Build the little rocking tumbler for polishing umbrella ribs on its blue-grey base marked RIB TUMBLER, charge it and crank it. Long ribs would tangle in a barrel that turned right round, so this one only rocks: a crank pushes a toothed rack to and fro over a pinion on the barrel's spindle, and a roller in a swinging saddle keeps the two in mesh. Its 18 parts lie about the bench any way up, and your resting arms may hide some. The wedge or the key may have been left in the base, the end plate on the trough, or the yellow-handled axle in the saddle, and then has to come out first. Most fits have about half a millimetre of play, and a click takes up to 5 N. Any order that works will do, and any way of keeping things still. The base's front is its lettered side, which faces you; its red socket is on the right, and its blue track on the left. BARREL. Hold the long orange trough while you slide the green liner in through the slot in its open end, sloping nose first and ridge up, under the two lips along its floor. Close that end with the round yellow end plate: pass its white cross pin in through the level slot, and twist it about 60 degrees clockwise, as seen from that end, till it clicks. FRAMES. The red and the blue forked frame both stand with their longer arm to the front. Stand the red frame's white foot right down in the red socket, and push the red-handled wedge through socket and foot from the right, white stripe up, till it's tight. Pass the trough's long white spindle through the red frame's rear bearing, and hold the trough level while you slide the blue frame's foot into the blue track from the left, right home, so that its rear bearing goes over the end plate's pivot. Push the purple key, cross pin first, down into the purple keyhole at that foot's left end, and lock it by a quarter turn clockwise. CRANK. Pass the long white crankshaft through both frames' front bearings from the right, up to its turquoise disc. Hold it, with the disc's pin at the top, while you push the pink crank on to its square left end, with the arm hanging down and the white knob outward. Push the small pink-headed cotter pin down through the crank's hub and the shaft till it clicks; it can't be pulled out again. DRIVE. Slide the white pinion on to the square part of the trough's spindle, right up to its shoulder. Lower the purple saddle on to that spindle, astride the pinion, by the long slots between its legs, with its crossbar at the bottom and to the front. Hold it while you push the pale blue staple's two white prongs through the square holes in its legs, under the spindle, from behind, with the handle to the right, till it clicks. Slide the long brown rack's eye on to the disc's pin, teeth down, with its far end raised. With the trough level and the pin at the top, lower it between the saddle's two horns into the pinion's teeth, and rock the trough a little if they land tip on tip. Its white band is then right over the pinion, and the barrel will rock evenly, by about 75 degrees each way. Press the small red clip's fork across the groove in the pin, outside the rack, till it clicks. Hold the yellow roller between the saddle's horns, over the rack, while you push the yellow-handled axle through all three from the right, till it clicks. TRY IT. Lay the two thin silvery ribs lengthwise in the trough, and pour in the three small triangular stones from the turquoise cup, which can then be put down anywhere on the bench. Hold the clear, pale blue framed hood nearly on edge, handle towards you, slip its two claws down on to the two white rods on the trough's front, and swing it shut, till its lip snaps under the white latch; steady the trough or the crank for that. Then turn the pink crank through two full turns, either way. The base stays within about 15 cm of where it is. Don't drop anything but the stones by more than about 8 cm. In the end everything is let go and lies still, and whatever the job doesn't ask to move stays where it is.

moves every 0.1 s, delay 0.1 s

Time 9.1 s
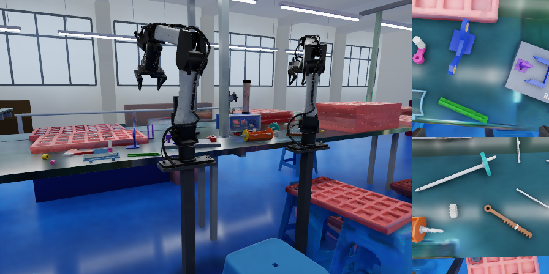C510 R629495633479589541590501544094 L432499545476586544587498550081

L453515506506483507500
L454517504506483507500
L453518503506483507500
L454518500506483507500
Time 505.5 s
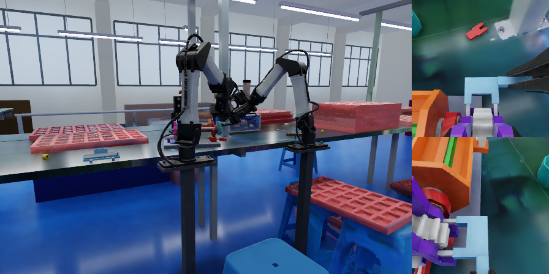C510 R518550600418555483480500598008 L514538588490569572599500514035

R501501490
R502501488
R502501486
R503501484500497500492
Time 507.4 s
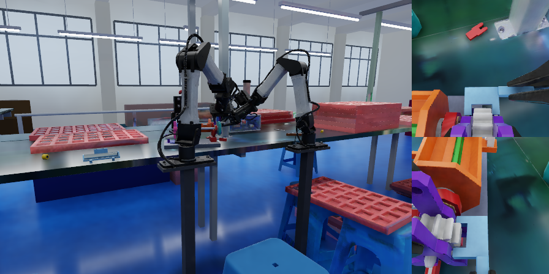C510 R518550597418554482479501598008 L514538588490569572599500513035

R508507454488485498493
R508507454488485498493
R508507454488485498493
R508507454488485498493
R508507454488485498493
R506506464491489498493 L500497501
R504505472493492499493 L501496501502500500490
R504505473494492499493 L501495502
R503503479495494499493 L501496501
R502503484496495499493 L501496501
R502503488497496499493 L501497500
R501502491498497499493 L501497500
R501501494499498500493 L501497500
R500501497499499500493 L500497500
R500500499500500500493 L500497500
R500500502501501500493 L500497500
R500500501 L500497500
R500501499500500500493 L500497500
R500501499500500500514 L500497500501500500514
R500501500500500500514 L501497500501500500514
R500500500500500500512 L501497500501500500513
L500492503
R500501502 L500492503
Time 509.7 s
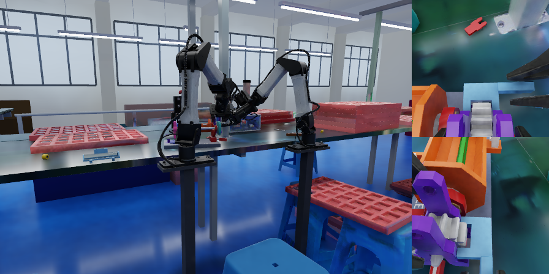C510 R518550596418554480478502598020 L514539587491570571599500512047

R500501502 L500492503503499500500
R500501502 L500492503503499500500
R500501502 L500492503503499500500
R500501502 L500493503
R500501502 L500492503503499500500
R499500503 L500492503
R499500503 L500492503503499500500
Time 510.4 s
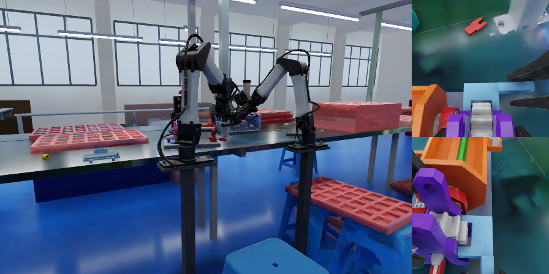C510 R519550596418554481479503598020 L514539587491570571599500512047

R499499503 L500492503503499500500
R499499502 L500492503503499500500
R499499501 L500492503503499500500
R499498501 L500492503503499500500
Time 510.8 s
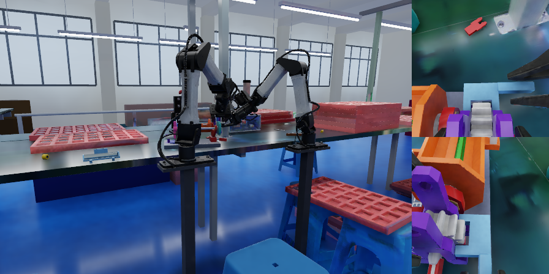C510 R519550597418555482479502598020 L514539587491570571599500512047

R499498501 L500492503503499500500
R499498501 L500492503
R499498501 L500492503503499500500
R499498501 L500493503
R499498501 L500492503503499500500
R499498501 L500492503503499500500
L500492503503499500500
R511495499500498500500 L499487493502498501500
R522491498499497499500 L498481483500497501500
R533485500497499498500 L501471474501501502500
R542480503495500497500 L504461469502504501500
R542486508490506494505 L504451474507510500500
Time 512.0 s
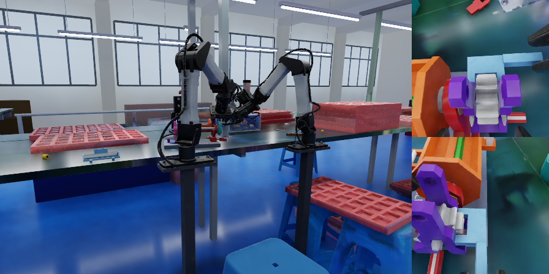C510 R524546600418554484482501598021 L514540578490577564599506508047

R540495510485511492505 L502451477510516500500
R536504511481514490500 L499461478510521502500
R533507512479517489500 L499467479509525504500
R531507513478519490500 L501468482511526504500
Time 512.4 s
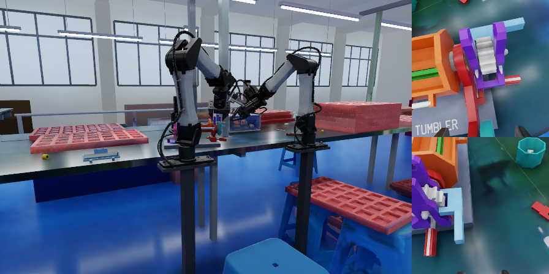C510 R534544606419558490496512599025 L513535567501577564599507490047

R529505515478520490500 L500468483512526504500
R529503518479522491500 L500469484513525504500
R528502520480522491500 L499470485514524504500
R528499521481522492500 L499471488515521503500
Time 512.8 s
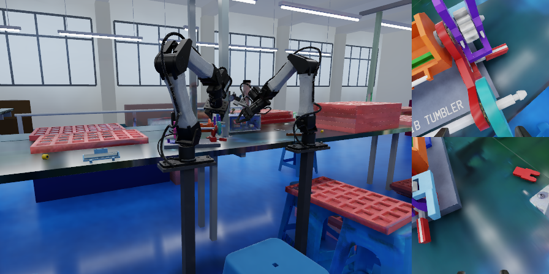C510 R542548611422563494517530594025 L512533558513577563593513465047

R527497522482522492500 L499472490515519502500
R528497521482523492500 L500472495515516501500
R529499520481523492500 L500472498515513500500
R531500518481523493500 L501472501515510499500
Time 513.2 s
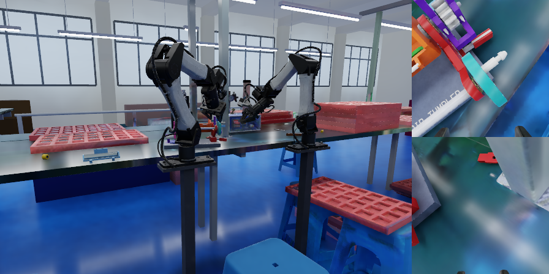C510 R549548619426567501538541583025 L511533551522575562584518449047

R532500517481523493500 L501472503515508499500
R532501516481523493500 L501470508514504498500
R532501515481523493500 L501470512513500497500
R532502514480523494500 L501470514513498496500
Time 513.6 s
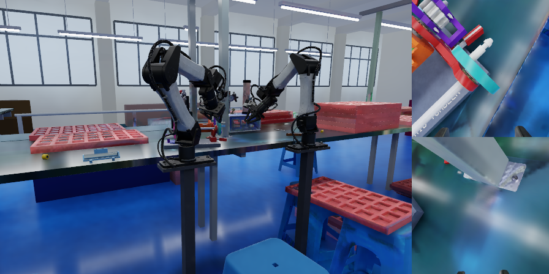C510 R557548625430571507557550565025 L510534549525575562580520443047

R533503513480524494500 L501470514513498495500
R533504512479524494500 L501470514513498495500
R533506511479524494500 L501470514513498495500
R534507510479524494500 L501470514513498495500
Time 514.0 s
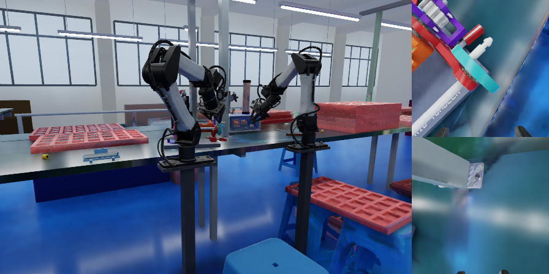C510 R566548630435575512571555543025 L510533549525575562580520444047

R535508508479524495500 L502471514512498496500
R535508507478524495500 L503475514511499497500
R535507507479524495500 L503479513509499497500
R534506506479524495500 L503482510507499497500
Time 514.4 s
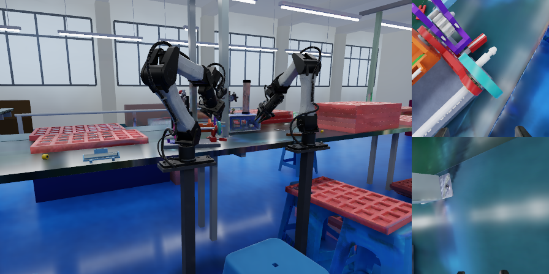C510 R575549635440578516580558517025 L511530550527570566580521445047

R535506505479524496500 L501485508505499498500
R535506504479525496500 L500490505503499499500
R536507503478525496500 L499496502
R536507501478525496500
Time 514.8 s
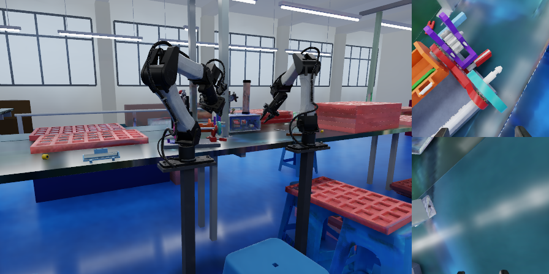C510 R584549639446582518582557490025 L511526552528566569581522446047

R536506501479525497500 L499502499
R536506499479525497500 L499502499
R536506498479525497500 L500502499
R535506498479525497500 L500502499
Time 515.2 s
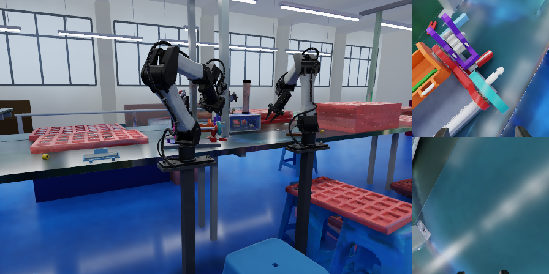C510 R594549643451585520577553464025 L511526552527566570581522447047

R536506497478525497500 L500502499
R536507495478526498500 L500502499
R537507493478526498500 L500502499
R537507491478526498500 L500502499
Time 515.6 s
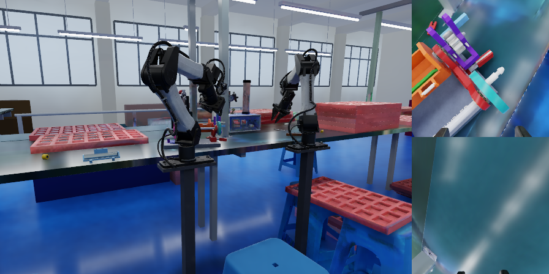C510 R603550647456588520565546440025 L511526552527566570581523447047

R536506491478526498500 L500502499
R536505490478526498500 L500502499
R536505488478526498500 L500502499
R536505486478526498500 L500502499
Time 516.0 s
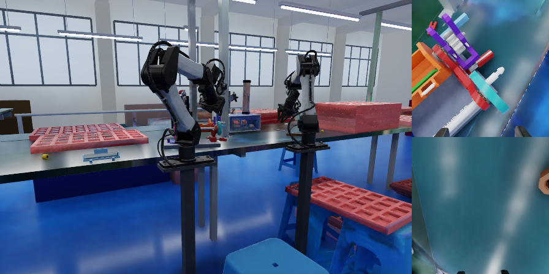C510 R613550649462590519548537421025 L511526552527566570581523447047

R535506484478526499500 L500502499
R535506482478526499500 L500502499
R534506481478526499500 L500502499
R534505481477526499500 L500502499
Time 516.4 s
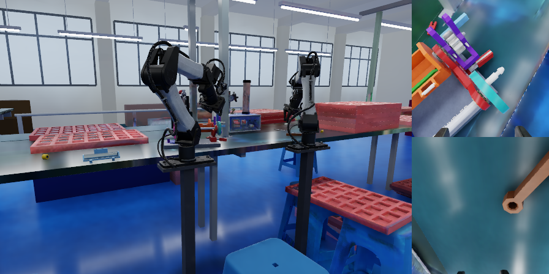C510 R624551650467593517527527407025 L511526552527566570581523447047

R533505481477526500500 L499502499
R532505482478525500500 L499502499
R529506481479524500500 L500502499
R520505480482518500500
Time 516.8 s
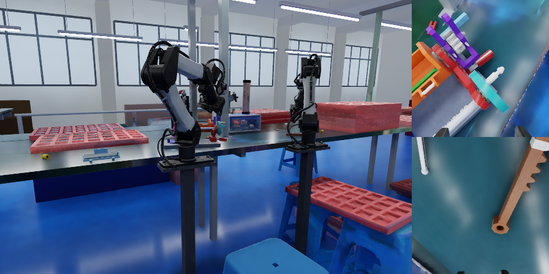C510 R634551652471594515504517401025 L511526552527566570581523447047

R514509481484514500500
R510512482486511501500
R510514484487510501500
R510512485488508501500
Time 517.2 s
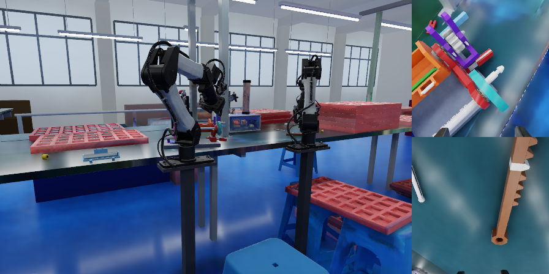C510 R637553651472595513493512401025 L511526552527567569581523446047

R507511485489505500500
R503510486490503500500
R501511486491502501500
R500513486491501501500
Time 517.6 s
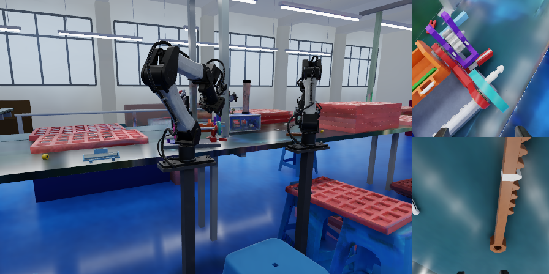C510 R638555651473595512490509401025 L511526552527567569581523446047

R499515485491501501500
R499515485491501501500
R499514484491501501500
R499513484491501501500
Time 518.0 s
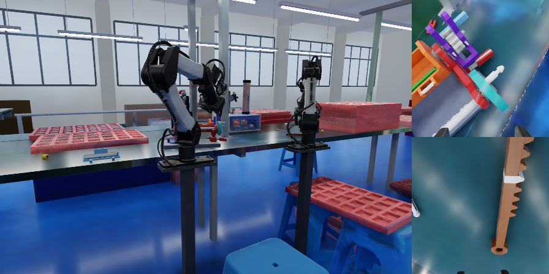C510 R638556651473595512490510401025 L511526552527567569581523446047

R499512484490501501500
R499512483490501501500
R499512483490501501500
R499510484491501501500
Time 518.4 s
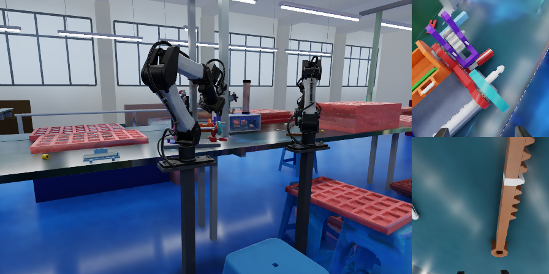C510 R638557651473596511489509401025 L511526552527567569581523447047

R498506485492500501500
R498503487494500501500
R498501491496500501500
R499500494
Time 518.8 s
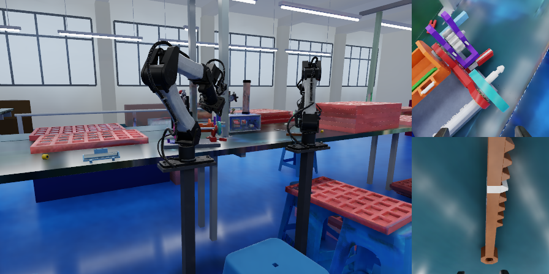C510 R638559648472596506489503401025 L511526552527567569581523447047

R499499497
hold
hold
hold
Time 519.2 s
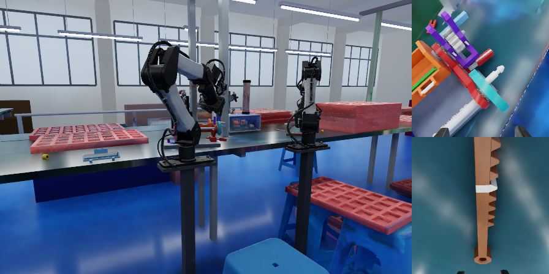C510 R637559647472596504489501401025 L511526552527567569581523447047

hold
R499509503502501500513
R498517505503501500513
R498521509504501500507
R500514515507501499500
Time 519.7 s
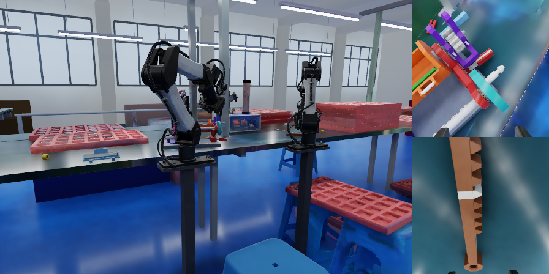C510 R636563644471596501488498401037 L511526552527567569581523447047

R501512517507501499500
R500512515506501499500
R499513514505500499500
R498513512505500499500
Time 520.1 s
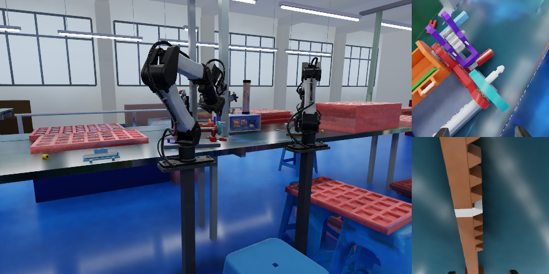C510 R637566645471596503487499401037 L511526552527567569581523447047

R497512512505500499500
R497511512505499499500
R498507513505499499500
R498507512504499499500
